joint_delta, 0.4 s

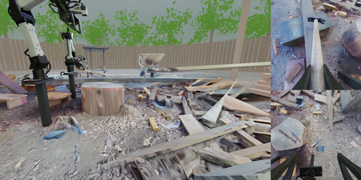R joints -14 77 99 -83 -5 -12, 278 -323 589, 48 -2 -88, -2 -100 2, 94. L joints 101 90 38 -43 45 97, 79 487 314, 71 6 -70, 10 -99 2, 28. Camera 523 -1158 404, 12 97 -22, 99 -12 0

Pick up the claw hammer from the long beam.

L499505507496521502472
